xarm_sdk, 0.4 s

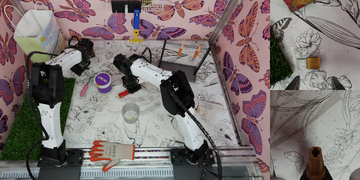R 337 -22 48, 1 -1 -100, -88 -47 -1, 20. L 478 287 49, 27 42 -87, 86 -51 2, 47. Camera -93 -21 849, 47 -2 -88, -2 -100 2
right.set_servo_cartesian([336.9, -22.4, 47.7, -179.6, -1.1, -62.2])
right.set_gripper_position(181)
left.set_servo_cartesian([478.3, 286.8, 48.7, 178.8, -30.1, 59.7])
left.set_gripper_position(426)

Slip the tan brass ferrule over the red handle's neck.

right.set_servo_cartesian([336.7, -22.6, 47.4, -179.7, -1.1, -62.2])
right.set_gripper_position(0)
left.set_servo_cartesian([484.1, 298.9, 27.4, 178.7, -29.7, 59.3])
left.set_gripper_position(430)
